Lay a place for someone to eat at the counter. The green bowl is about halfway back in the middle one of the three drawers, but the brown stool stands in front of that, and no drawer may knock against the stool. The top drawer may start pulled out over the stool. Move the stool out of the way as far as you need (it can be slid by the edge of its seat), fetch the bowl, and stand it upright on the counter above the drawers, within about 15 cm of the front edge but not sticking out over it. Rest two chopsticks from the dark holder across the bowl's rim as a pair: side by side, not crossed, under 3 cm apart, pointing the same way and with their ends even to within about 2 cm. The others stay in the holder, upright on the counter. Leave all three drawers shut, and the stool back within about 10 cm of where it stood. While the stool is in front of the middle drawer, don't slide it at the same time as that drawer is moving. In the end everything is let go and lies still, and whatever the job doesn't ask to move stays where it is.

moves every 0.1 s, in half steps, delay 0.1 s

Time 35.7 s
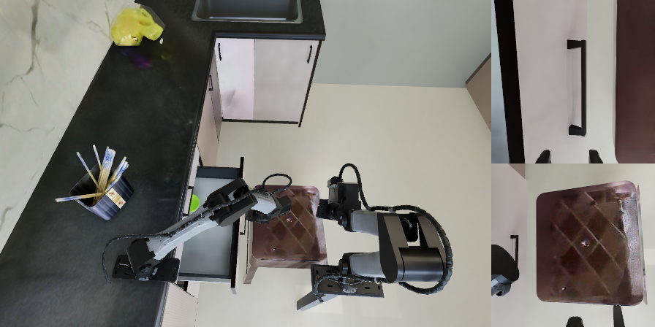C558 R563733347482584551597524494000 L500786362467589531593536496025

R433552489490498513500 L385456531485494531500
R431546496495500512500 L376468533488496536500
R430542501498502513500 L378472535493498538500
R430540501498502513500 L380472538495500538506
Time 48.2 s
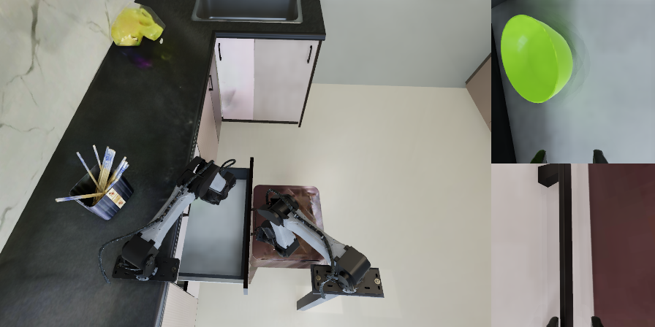C558 R511813352457576549584553492022 L442807396446576535577562486031

R503448453491488505492 L479522525506548526500
R486440452492484509492 L474528519505546527500
R471438454493484514491 L467536510502540524500
R460440450492482515495 L461538504501536523500
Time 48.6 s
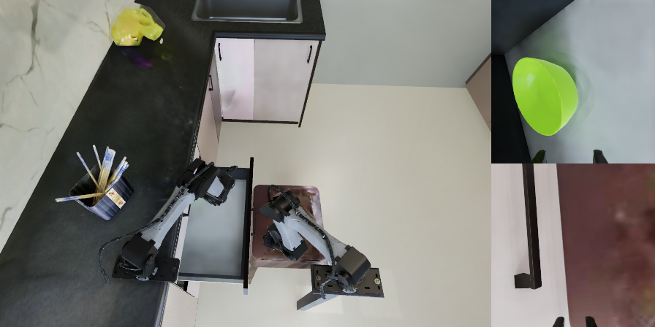C558 R519809341460582541587548489013 L441809400448570549566569471031

R453448441492482515495 L459540501500526518500
R451454439492484515500 L462540501499518514500
R457462461494490515500 L470532499499510511500
R457466468494494515500 L474528503501506507500
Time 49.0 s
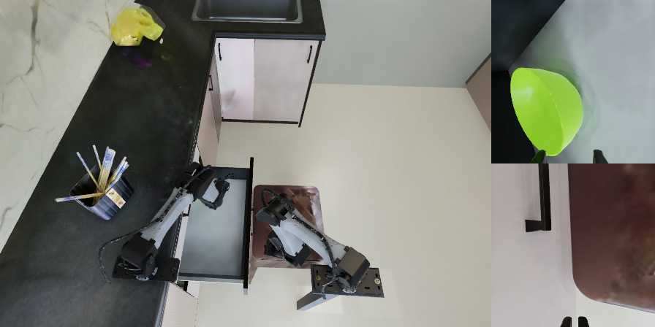C558 R517806330457584533587548493006 L436813401449568553559572464031

R458466475496496514500 L478524505501504504500
R457466471495494512500 L477526507
R461468475496494511500 L476528499
R463470487498498513494 L476532497
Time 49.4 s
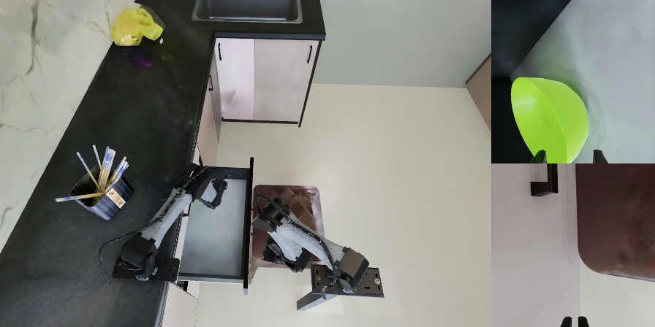C558 R516804323455585527587549494006 L434815404449566555558573465031

R466472494499498511494 L478534492
R469474495499498511500 L479534494
R469474495501498510500 L479532494
R469474497501498510500 L482528491
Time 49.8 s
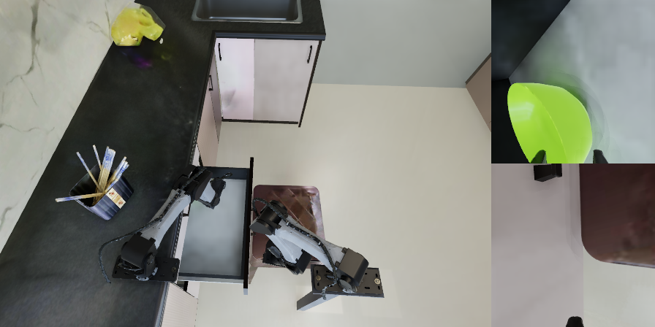C558 R515804321454585526587549493000 L432816405449566555557574464031

R470476502501498510500 L484530493
R471476506502498509500 L485530494
R471476509502498509500 L486530493
R471476509502498509500 L487526488
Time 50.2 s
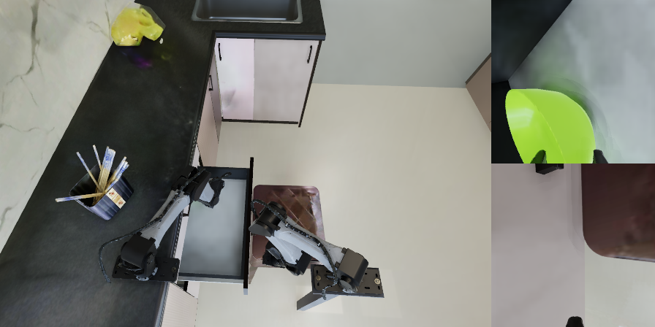C558 R515804320453585525586550493000 L431818407448566555557574465031

R471478509502498509500 L489524483
R477482507502498509500 L491522484
R486490502 L491522484
R495496497 L491522484
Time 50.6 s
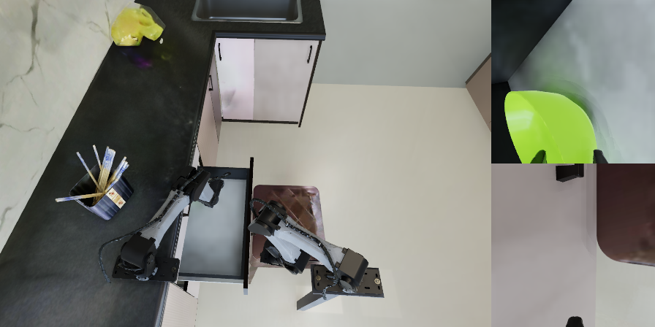C558 R512801321451583527585552494000 L431818407449566555557574464031

R498498494 L491520484
R497500497 L494514490
L499504496
hold
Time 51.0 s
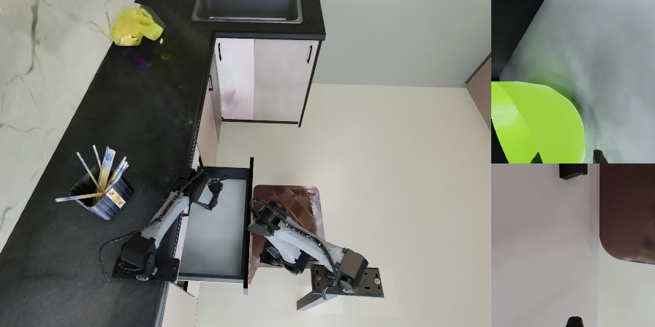C558 R512801321450583526585553494000 L429821405449567554557574463031

hold
hold
hold
hold
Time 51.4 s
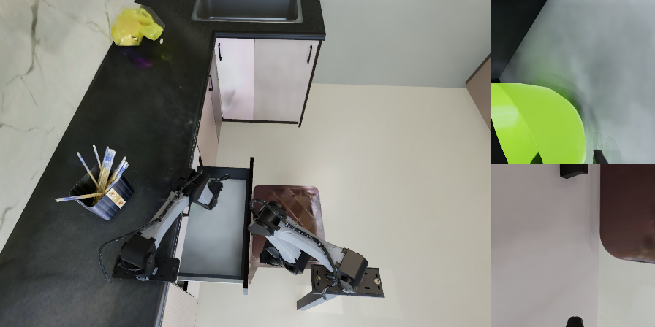C558 R511801321450583526585553494000 L430821405449566555557574463031

hold
hold
L503498503
L503498503
L503498503501498502469
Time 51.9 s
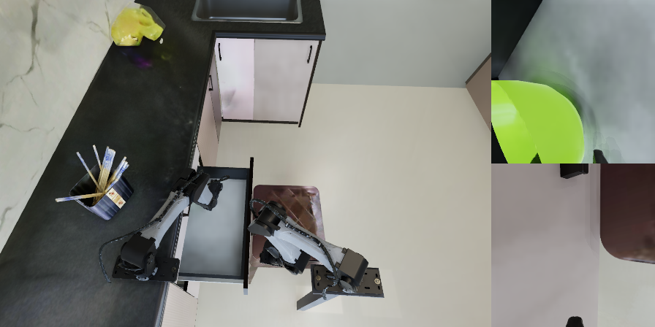C558 R511801321450583526584553494000 L429821405449567555557574463031

L503498503501498502469
L500498503500498500488
L498496504
L498498504
